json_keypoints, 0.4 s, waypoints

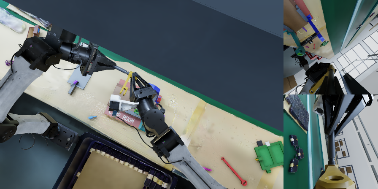R 292 117 315, 68 74 -2, 20 -16 97, 22. L 291 201 331, 31 -78 -54, 83 -6 56, 12. Camera 64 -26 1053, 24 12 -96, 45 -89 0
{"right": {"points": [210.6, 29.0, 317.6, 287.5, 120.7, 294.7, 296.0, 114.2, 334.9]}, "left": {"points": [253.5, 294.5, 395.9, 303.7, 200.0, 339.4, 277.5, 202.0, 321.6]}}

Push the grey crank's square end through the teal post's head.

{"right": {"points": [210.9, 28.1, 319.9, 290.0, 118.2, 308.3, 293.9, 115.0, 327.6]}, "left": {"points": [252.9, 294.0, 396.5, 298.1, 200.2, 335.9, 281.7, 201.7, 324.7]}}
